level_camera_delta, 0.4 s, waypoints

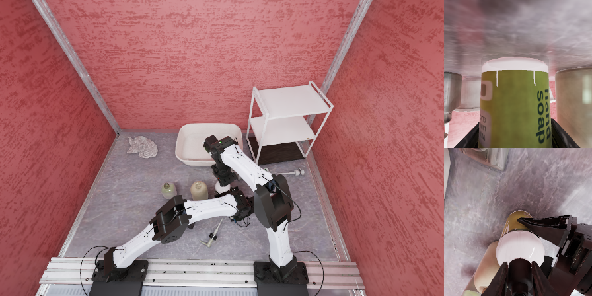R 5 757 431, 1 100 2, 53 1 -85, 26. L 1 831 425, -34 53 78, -92 0 -40, 65. Camera 898, 0 77 64, 100 0 0

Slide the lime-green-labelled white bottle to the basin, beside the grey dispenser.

R497505498498539502490 L501501499500500499459
